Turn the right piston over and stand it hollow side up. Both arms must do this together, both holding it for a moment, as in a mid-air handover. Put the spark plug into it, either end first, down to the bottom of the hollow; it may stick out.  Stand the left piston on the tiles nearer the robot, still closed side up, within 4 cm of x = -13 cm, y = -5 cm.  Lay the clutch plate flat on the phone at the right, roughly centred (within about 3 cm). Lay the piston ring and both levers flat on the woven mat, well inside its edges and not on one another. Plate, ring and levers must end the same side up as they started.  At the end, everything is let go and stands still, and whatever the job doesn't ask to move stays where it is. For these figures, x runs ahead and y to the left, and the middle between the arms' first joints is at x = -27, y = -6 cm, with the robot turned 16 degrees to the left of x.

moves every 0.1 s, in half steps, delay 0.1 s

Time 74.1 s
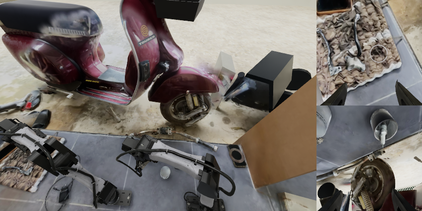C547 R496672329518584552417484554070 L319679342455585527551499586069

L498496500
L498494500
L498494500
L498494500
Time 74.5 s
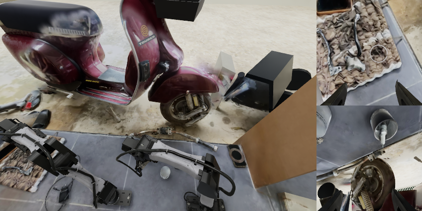C547 R496672329518584552417484554070 L319679342455585527551499586069

done
